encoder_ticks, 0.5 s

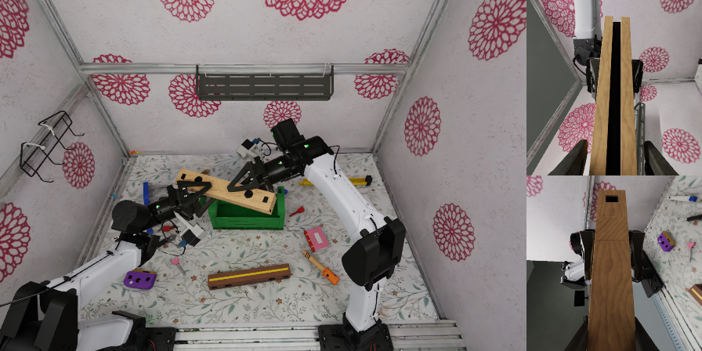R joints 27 107 113 -67 -73 20, 276 18 356, -30 92 -26, 26 -18 -95, 34. L joints -15 74 35 63 55 79, 281 81 344, 29 -93 23, 22 -16 -96, 54. Camera -117 -51 881, 64 0 -77, -1 -100 -1
2353,3271,3336,1290,1218,2278,34,1879,2891,2446,2762,2673,2944,54

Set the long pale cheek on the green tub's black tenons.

2352,3271,3338,1291,1218,2279,0,1852,2890,2465,2733,2648,2974,54
